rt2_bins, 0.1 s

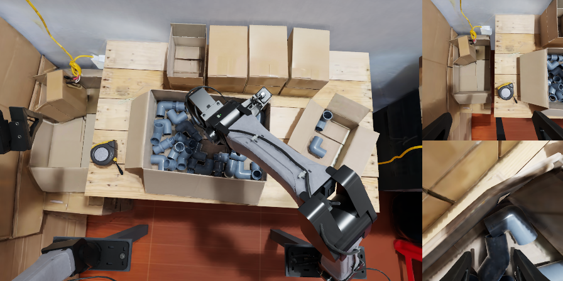R 369 -83 39, 41 -35 -84, -71 -70 -6, 50. L 280 352 301, 50 0 -86, 0 -100 0, 92. Camera 154 -2 753, 21 0 -98, 3 -100 0

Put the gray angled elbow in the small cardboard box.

0 128 128 128 128 127 128 116 128 128 128 128 128 128 0
